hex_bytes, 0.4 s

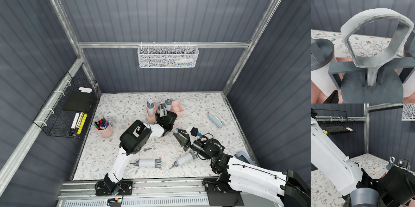R 113 643 340, -79 -4 61, 61 0 79, 31. L 34 807 601, -24 29 93, 97 1 24, 59. Camera 900, 0 77 64, 100 0 0

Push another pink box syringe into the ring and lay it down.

7FB8047FF7FA7F87FDCA680D80A81B8028027FE5D0
